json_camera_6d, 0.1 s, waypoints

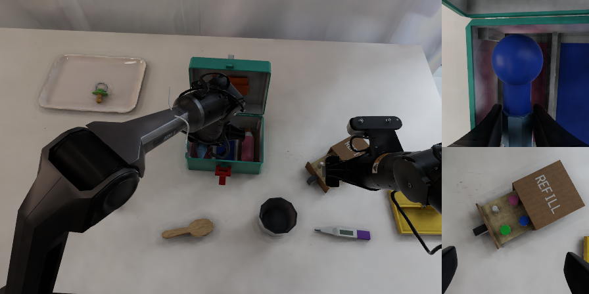R 261 47 629, 0 8 100, 100 1 0, 96. L -42 -15 756, -20 33 92, 97 16 16, 26. Camera 693, 1 -50 -87
{"right": {"position": [0.261, 0.047, 0.629], "rotation": [0.005, -0.997, 0.078, 1.000, 0.006, 0.003], "gripper": 0.096}, "left": {"position": [-0.042, -0.015, 0.756], "rotation": [0.093, -0.932, 0.350, 0.975, 0.157, 0.158], "gripper": 0.026}}

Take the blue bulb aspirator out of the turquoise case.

{"right": {"position": [0.261, 0.047, 0.629], "rotation": [0.002, -0.997, 0.078, 1.000, 0.002, 0.002], "gripper": 0.096}, "left": {"position": [-0.040, -0.041, 0.712], "rotation": [0.077, -0.954, 0.289, 0.984, 0.119, 0.130], "gripper": 0.000}}
